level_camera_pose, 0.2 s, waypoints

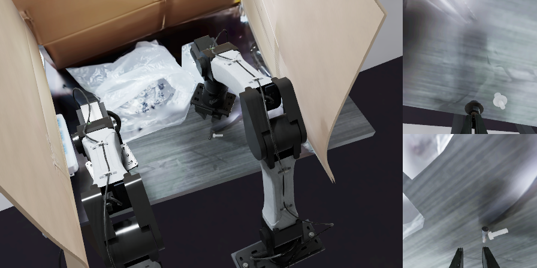R 19 990 627, -9 100 1, 94 9 -33, 20. L -205 978 448, -1 100 9, 85 -4 52, 5. Camera 1048, 0 86 50, 100 0 0
R505747407491600501594509467020 L449745362499600509585496552005

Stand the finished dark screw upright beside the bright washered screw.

R506752406496600499594504466019 L448749361499600506585498553000
